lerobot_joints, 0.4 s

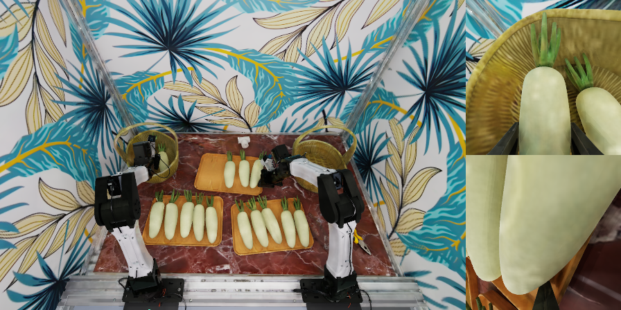R joints 18 121 84 -35 -28 15, 409 -90 22, 10 53 -84, 15 -85 -51, 0. L joints 11 116 70 11 -8 22, 531 432 73, 76 29 -58, 6 -92 -38, 49. Camera -100 37 889, 62 0 -79, 0 -100 1
{"right_j1.pos": 17.7, "right_j2.pos": 121.0, "right_j3.pos": 83.6, "right_j4.pos": -34.8, "right_j5.pos": -27.6, "right_j6.pos": 14.7, "right_grip.pos": 0, "left_j1.pos": 11.4, "left_j2.pos": 115.8, "left_j3.pos": 69.7, "left_j4.pos": 10.7, "left_j5.pos": -7.7, "left_j6.pos": 22.1, "left_grip.pos": 52}

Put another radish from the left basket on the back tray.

{"right_j1.pos": 17.8, "right_j2.pos": 122.1, "right_j3.pos": 81.8, "right_j4.pos": -36.6, "right_j5.pos": -25.1, "right_j6.pos": 14.7, "right_grip.pos": 0, "left_j1.pos": 12.6, "left_j2.pos": 99.7, "left_j3.pos": 54.9, "left_j4.pos": 24.1, "left_j5.pos": -0.8, "left_j6.pos": 24.9, "left_grip.pos": 30}
